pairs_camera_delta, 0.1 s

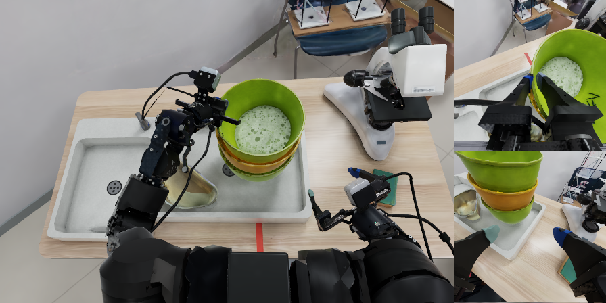R 240 71 686, -38 -59 71, 87 -50 6, 101. L -9 -120 736, 47 -36 81, 87 35 -35, 6. Camera 864, -9 -43 -90

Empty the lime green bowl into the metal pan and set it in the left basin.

L: position x=+0 y=-1 z=-1 rotation rx=+0.4 ry=+0.0 rz=+0.0 grip=-6
